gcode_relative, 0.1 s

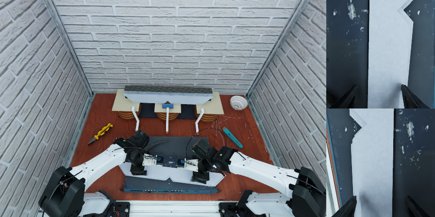R 148 -88 80, 6 34 -94, 99 -11 2, 71. L 173 138 76, 0 -32 -95, -100 8 -3, 66. Camera -118 64 890, 63 -1 -78, 0 -100 1

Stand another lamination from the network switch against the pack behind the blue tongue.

T1 G91 G1 X0.0 Y0.0 Z0.0 A0.0 B0.0 C0.0 S69.7
T2 G91 G1 X0.0 Y0.0 Z0.0 A0.2 B0.0 C0.0 S65.5
